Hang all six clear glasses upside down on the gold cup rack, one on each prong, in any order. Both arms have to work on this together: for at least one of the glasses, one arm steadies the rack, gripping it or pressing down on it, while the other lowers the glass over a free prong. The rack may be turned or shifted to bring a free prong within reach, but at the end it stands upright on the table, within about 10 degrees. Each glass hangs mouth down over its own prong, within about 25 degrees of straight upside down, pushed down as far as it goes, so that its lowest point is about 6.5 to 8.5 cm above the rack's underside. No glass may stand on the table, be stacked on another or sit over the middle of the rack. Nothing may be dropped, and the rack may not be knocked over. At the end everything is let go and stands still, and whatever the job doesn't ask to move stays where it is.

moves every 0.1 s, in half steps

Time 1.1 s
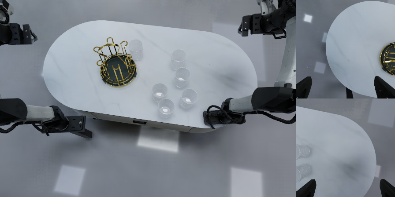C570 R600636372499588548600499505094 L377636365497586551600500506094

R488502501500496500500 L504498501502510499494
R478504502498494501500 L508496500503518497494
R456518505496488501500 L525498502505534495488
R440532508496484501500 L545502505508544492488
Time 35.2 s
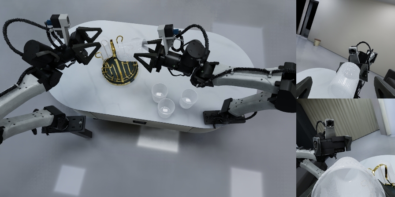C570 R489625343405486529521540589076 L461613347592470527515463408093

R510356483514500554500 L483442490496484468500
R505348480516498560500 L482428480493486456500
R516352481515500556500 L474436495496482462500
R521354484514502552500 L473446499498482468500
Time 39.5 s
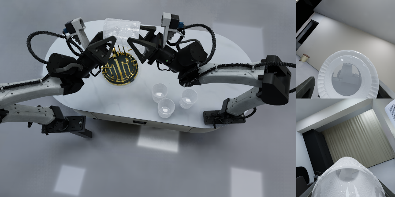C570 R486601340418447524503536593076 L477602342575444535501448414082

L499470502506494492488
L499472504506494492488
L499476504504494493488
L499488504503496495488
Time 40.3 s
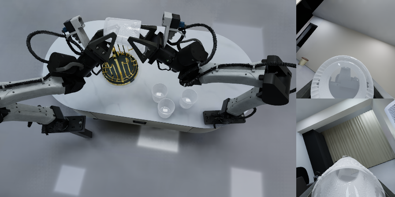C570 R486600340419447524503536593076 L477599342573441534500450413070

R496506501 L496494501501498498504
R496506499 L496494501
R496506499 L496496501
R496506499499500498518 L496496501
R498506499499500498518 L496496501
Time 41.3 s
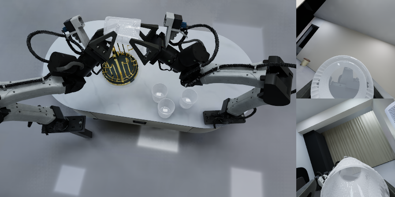C570 R489600339419446523503536593093 L476599343572441536503451413070

R577530502499500482500 L450496497494496518500
R564530506499500480500 L464510497493498520500
R544554526497498466500 L484538502488496532500
R522590544495498450500 L500562508485494543500
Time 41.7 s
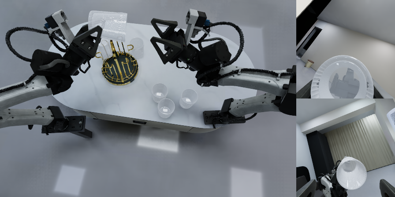C570 R503596339419445521504531595093 L468595343573445540509450414070

R506612552489498445500 L504564509485494543500
R500618554489496445500 L497558505487494543500
R496620555489494445500 L492552502488494540500
R500624564489494445500 L486544502489494538500
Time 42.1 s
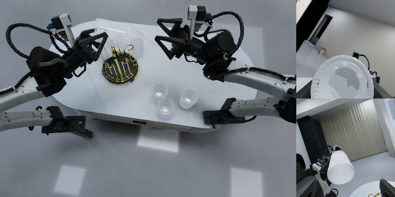C570 R506605347410462522510530595093 L468604344581464547524447418070

R501624566490494447500 L480536501491492536500
R499620565493494450500 L477534500492490533500
R493620566493494452500 L475534500492490533500
R489616569494494454500 L473536501492490533500
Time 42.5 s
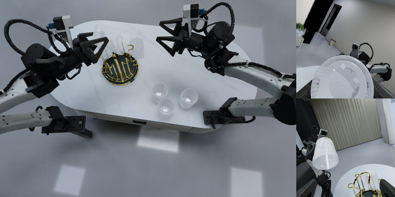C570 R508619357404482521515529594093 L466610345583481552537449422070

R489604569495494458500 L471536501492488533500
R493592568498496461500 L469534502492488531500
R491590569500496461500 L469532500492488531500
R491594569500496461500 L468530498492488531500
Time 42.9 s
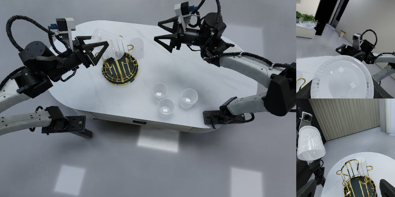C570 R506630368402498519518526595093 L463616346582498558550453427070

R491596569500496461500 L467528499492488531500
R489602567497496459500 L466528497494488531500
R489602567497496459500 L465528495493488529500
R486602566497496459500 L465530495493488529500
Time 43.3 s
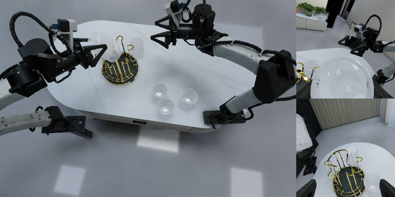C570 R503640378402513517520522596093 L459622347576515563563460434070

R486606564499498457500 L465528493493488529500
R483608560498498455500 L467526492493490529500
R485610560498498455500 L469524494493490529500
R480614557498498453500 L472528495492488531500
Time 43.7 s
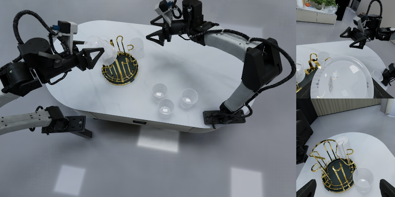C570 R499650387405528515520515597093 L454626347569528567573468439070

R477618554497500449500 L474536496490488534500
R477616547497500451500 L477540498490488532500
R472616536496498447500 L473546501489486536500
R467614525496496447500 L475544500489484536500
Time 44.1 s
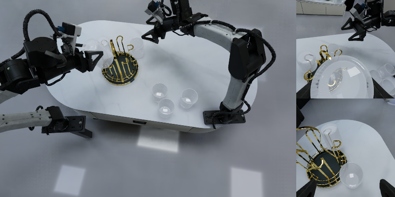C570 R493660396412544516521509597093 L451631347559542569581478445070

R472608518495496450500 L477538500490486532500
R480604510495498450500 L480536501491486529500
R491598504493500452500 L478534504492486525500
R494590502493500456500 L484528502492486523500
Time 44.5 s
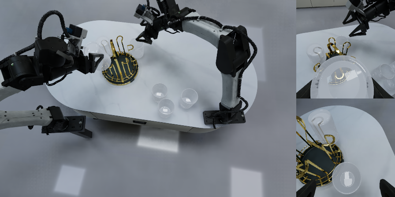C570 R486667398420558515520503598093 L449636348548553570586490450070

R499584498492500461500 L486524502493488519500
R504578499493500465500 L487520499493490514500
R507574496492500471500 L488520501494490510500
R507572496491500475500 L488518501494488510500
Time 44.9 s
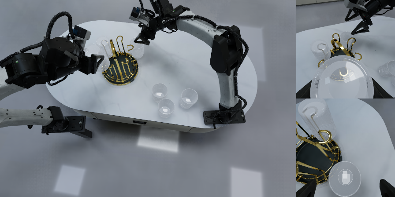C570 R484671399425565515520500598093 L449639348541558570588496452070

R505570495490498478500 L492518502494488510500
R501568498492498479500 L492516502494488510500
R503564495493498481500 L492516500494490508500
R506558492492500484500 L489512499495490505500
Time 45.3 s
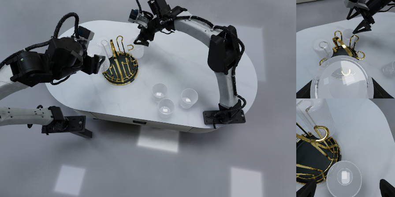C570 R483674399427567515520499598093 L449640349536561570589500454070

R509552494492500484500 L489508499497492503500
R509550494492500486500 L491506496496492501500
R509550494492500486500 L491504498496494501500
R509550494492500486500 L491504498496494501500
